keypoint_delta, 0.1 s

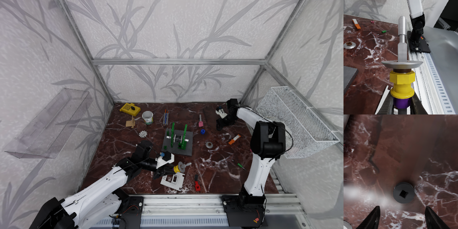R 363 743 514, -8 97 24, 94 0 34, 63. L 9 643 178, 92 38 -11, -4 -21 -98, 22. Camera 800, 0 77 64, 100 0 0

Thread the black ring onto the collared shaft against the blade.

R499502500505500501496501498 L500501500501502513500497492
